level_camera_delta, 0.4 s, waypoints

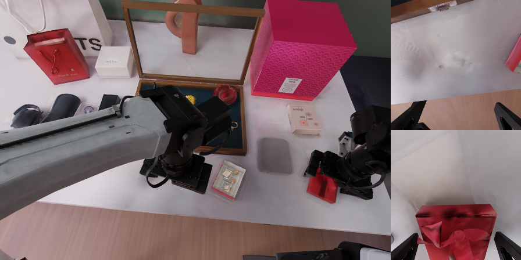R 362 536 162, 0 100 0, 89 0 -46, 94. L -31 472 146, -5 100 -4, 96 4 -29, 94. Camera 553, 2 86 51, 100 -3 0

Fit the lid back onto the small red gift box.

R500500500500500500501 L342459509505467496501
